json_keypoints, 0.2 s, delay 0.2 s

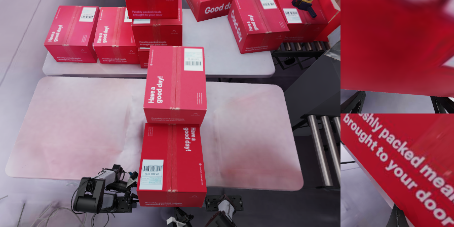R -15 -33 121, 87 46 -16, 47 -71 52, 0. L 56 141 78, -26 -93 -26, -77 4 63, 94. Camera -17 0 1248, 42 -1 -91, -1 -100 1
{"right": {"points": [-119.2, -88.6, 139.6, -19.3, -26.0, 115.3, -9.8, -40.1, 125.8]}, "left": {"points": [87.0, 252.6, 109.2, 11.6, 143.3, 114.3, 99.9, 138.5, 42.4]}}

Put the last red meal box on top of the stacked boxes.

{"right": {"points": [-121.0, -86.5, 130.4, -21.0, -23.8, 106.9, -11.6, -38.0, 117.4]}, "left": {"points": [96.5, 251.1, 123.2, 28.6, 137.9, 139.2, 113.7, 134.0, 62.6]}}
